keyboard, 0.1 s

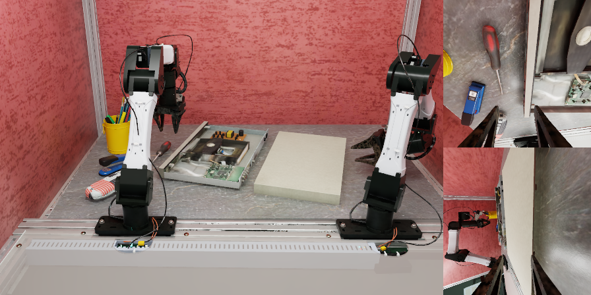R 414 571 1255, -79 38 48, 37 92 -13, 39. L -174 534 1370, 0 100 -2, 95 -1 -30, 50. Camera 651, 0 40 92, 100 0 0

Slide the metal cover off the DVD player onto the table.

esc
